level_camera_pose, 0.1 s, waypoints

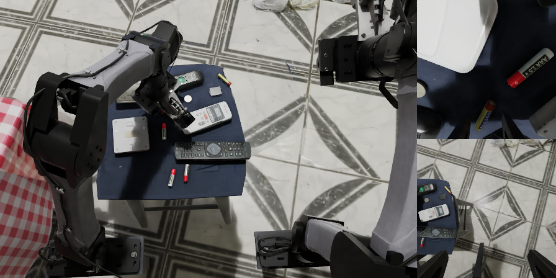R 227 504 330, -3 86 50, 100 -1 8, 92. L -135 800 397, -5 100 4, -69 -1 -72, 37. Camera 814, -1 93 36, 100 1 0
R557626332497586550600499508092 L466700349495600504431499428037

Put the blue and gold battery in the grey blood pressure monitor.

L466703349495600505432500427036
